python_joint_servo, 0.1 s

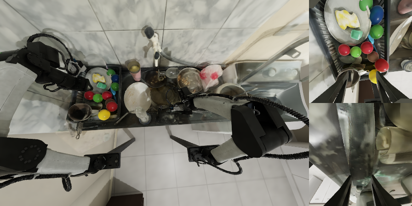R joints 17 116 57 -35 11 -68, 288 -253 15, -2 -21 -98, 100 -6 -1, 42. L joints 10 114 102 -70 3 19, 410 370 210, 15 -2 -99, -17 -99 0, 63. Camera 172 10 666, 27 -5 -96, -6 -100 3
right.servo_j([0.304, 2.030, 0.989, -0.619, 0.192, -1.195])
right.gripper.move(0.042)
left.servo_j([0.169, 1.985, 1.788, -1.225, 0.051, 0.332])
left.gripper.move(0.063)

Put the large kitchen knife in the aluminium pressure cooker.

right.servo_j([0.302, 2.028, 0.984, -0.623, 0.195, -1.190])
right.gripper.move(0.000)
